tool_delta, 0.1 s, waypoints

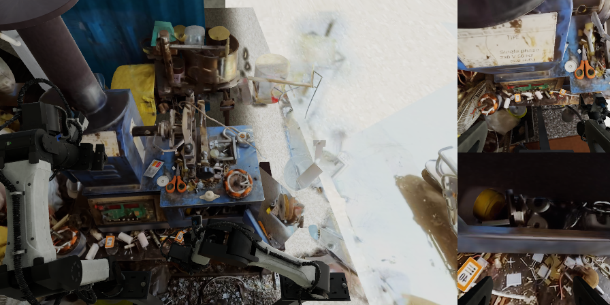R -91 1088 366, 4 60 80, 99 -13 5, 76. L -380 631 411, 1 88 47, 100 -1 0, 94. Camera 933, 1 82 57, 100 -2 0

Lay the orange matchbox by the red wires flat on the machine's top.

R500483511497512506501 L500500500
